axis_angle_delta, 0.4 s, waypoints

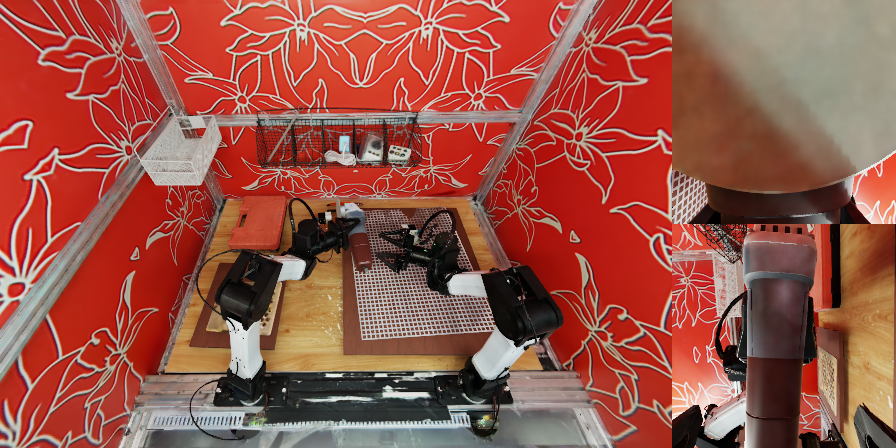R 357 -75 183, 35 94 -3, -8 -1 -100, 94. L 433 3 181, 50 -86 -6, 8 -2 100, 58. Camera -136 63 872, 65 1 -76, 0 -100 -1

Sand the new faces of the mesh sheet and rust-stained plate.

right position: 2.5 5.5 0.6; rotation: 0.58 0.56 0.59 4.0; gripper: 9.4
left position: -0.1 0.1 3.0; rotation: -0.39 -0.92 0.00 7.5; gripper: 1.8
